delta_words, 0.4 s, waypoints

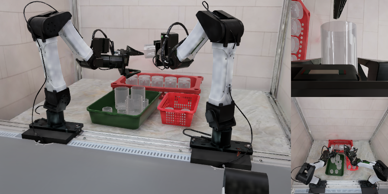R 64 220 1273, -14 -1 99, -8 -100 -2, 65. L -27 271 1251, 94 10 32, -17 97 19, 85. Camera 489, 0 33 94, 100 0 0

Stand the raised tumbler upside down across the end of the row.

R left 37 down 14 away 63 tipaway 3 ccw 8 tipright 30 close 11 L left 14 down 27 near 59 tipaway 14 cw 4 tipleft 26 close 1
